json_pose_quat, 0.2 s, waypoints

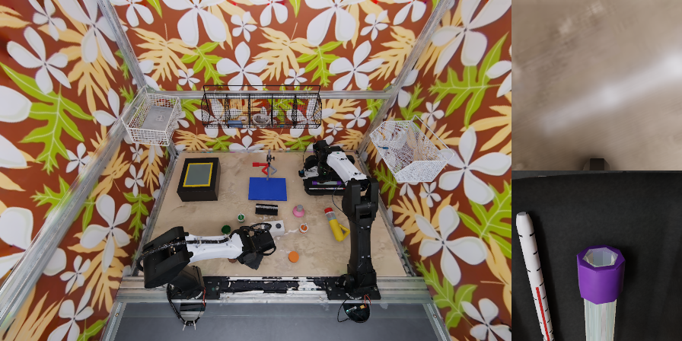R 490 -271 64, 18 -17 -97, 98 -2 18, 35. L 106 90 14, 9 -5 -99, -45 -89 1, 28. Camera -125 60 896, 63 1 -78, 0 -100 -1
{"right": {"position": [0.490, -0.271, 0.064], "rotation": [0.124, 0.714, 0.689, 0.005], "gripper": 0.035}, "left": {"position": [0.106, 0.090, 0.014], "rotation": [0.014, 0.971, -0.233, 0.048], "gripper": 0.028}}

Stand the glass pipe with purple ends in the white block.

{"right": {"position": [0.493, -0.268, 0.052], "rotation": [0.124, 0.715, 0.688, 0.003]}, "left": {"rotation": [0.013, 0.972, -0.230, 0.049], "gripper": 0.010}}
